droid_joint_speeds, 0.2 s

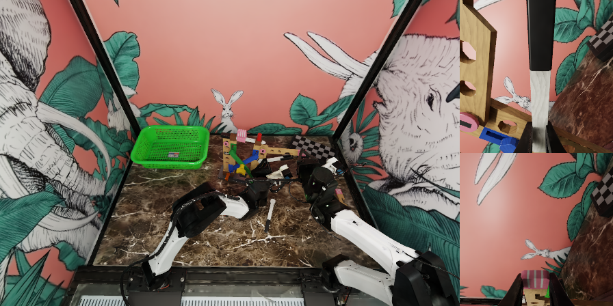R joints 23 63 33 26 23 80, 372 -224 282, 100 -2 -6, -7 -20 -98, 26. L joints -56 126 72 57 -43 62, 409 -101 186, 97 -23 1, -11 -50 -86, 13. Camera -122 54 879, 64 0 -77, 1 -100 1

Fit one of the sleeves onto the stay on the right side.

[0.00, 0.00, 0.00, 0.00, 0.00, 0.00, 1.00, 0.00, 0.00, 0.00, 0.01, -0.01, 0.02, 1.00]
